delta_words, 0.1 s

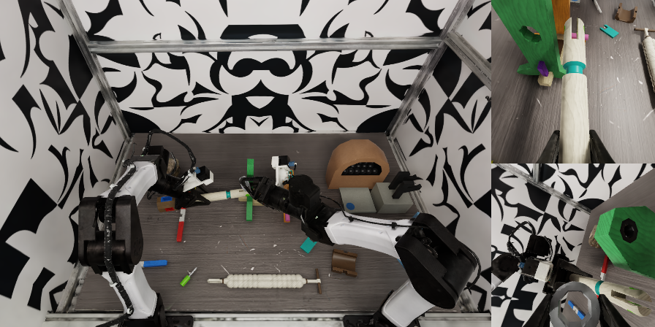R 3 660 462, -81 17 57, 38 88 29, 43. L -126 745 467, 76 64 7, 11 -2 -99, 26. Camera 882, 0 78 63, 100 0 0

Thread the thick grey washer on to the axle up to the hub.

R right 27 up 7 near 2 tipnear 3 cw 5 tipleft 9 close 13 L right 19 near 11 tipnear 1 cw 7 tipright 5 close 13
